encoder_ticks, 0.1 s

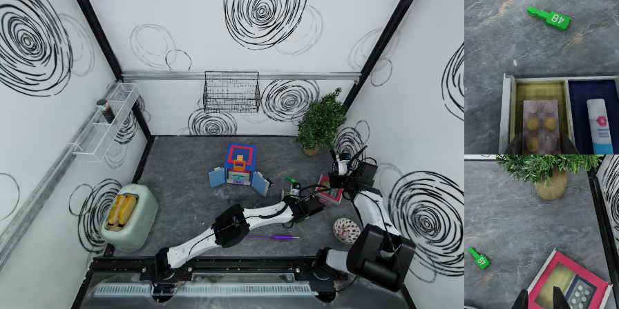R joints -26 74 49 -17 -21 -18, 358 -410 163, 77 1 -64, 1 -100 0, 23. L joints -72 153 136 -50 -33 -52, 281 -229 32, 62 -12 -77, -20 -98 -1, 31. Camera -126 52 888, 64 0 -77, 0 -100 1
1747,2893,2601,1852,1809,1846,23,1227,3788,3594,1483,1678,1459,31

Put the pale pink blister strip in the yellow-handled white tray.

1747,2893,2601,1852,1809,1846,22,1227,3785,3564,1518,1677,1459,25
